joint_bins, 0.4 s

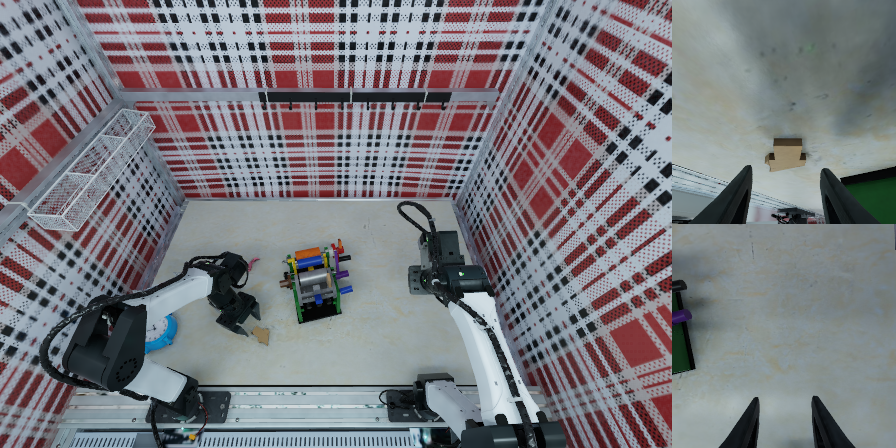R joints 3 61 63 -62 1 2, 255 -296 203, 50 1 -87, 1 -100 0, 37. L joints -19 88 50 -55 19 -81, 198 177 39, -16 -30 -94, 89 -46 0, 49. Camera -124 -71 879, 65 0 -76, 0 -100 0

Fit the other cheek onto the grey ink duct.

128 128 128 128 128 128 105 124 132 122 139 128 123 133
